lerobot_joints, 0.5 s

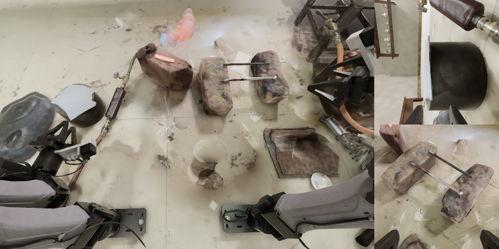R joints -47 102 95 -79 -51 -86, 329 -368 222, 60 51 -62, 64 -77 -1, 91. L joints 55 96 8 70 59 100, 266 351 84, 98 -8 -18, -19 -9 -98, 30. Camera 54 1 555, 41 -3 -91, -3 -100 2
{"right_j1.pos": -47.4, "right_j2.pos": 102.1, "right_j3.pos": 94.7, "right_j4.pos": -79.1, "right_j5.pos": -50.9, "right_j6.pos": -85.6, "right_grip.pos": 99, "left_j1.pos": 55.3, "left_j2.pos": 96.4, "left_j3.pos": 8.1, "left_j4.pos": 69.8, "left_j5.pos": 59.0, "left_j6.pos": 100.2, "left_grip.pos": 32}

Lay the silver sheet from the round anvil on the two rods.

{"right_j1.pos": -47.4, "right_j2.pos": 102.1, "right_j3.pos": 94.7, "right_j4.pos": -79.1, "right_j5.pos": -50.9, "right_j6.pos": -85.6, "right_grip.pos": 100, "left_j1.pos": 56.4, "left_j2.pos": 97.1, "left_j3.pos": 8.3, "left_j4.pos": 74.7, "left_j5.pos": 61.5, "left_j6.pos": 102.0, "left_grip.pos": 33}
